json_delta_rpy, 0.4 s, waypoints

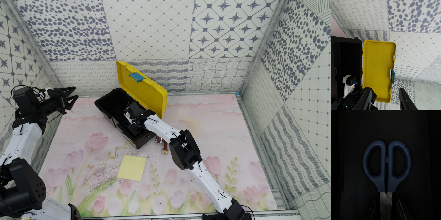R 478 107 19, 35 33 -88, 68 -73 0, 30. L 476 340 316, 84 -50 -22, 20 -9 97, 41. Camera -103 -47 893, 63 -2 -78, -3 -100 0

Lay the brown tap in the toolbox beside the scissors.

{"right": {"position": {"x": -7.9, "y": -8.4, "z": 150.2}, "rotation": {"roll": 7.4, "pitch": -8.2, "yaw": -1.4}, "grip": 0.35}, "left": {"position": {"x": -0.1, "y": 0.0, "z": 0.0}, "rotation": {"roll": 0.0, "pitch": 0.1, "yaw": 0.0}}}
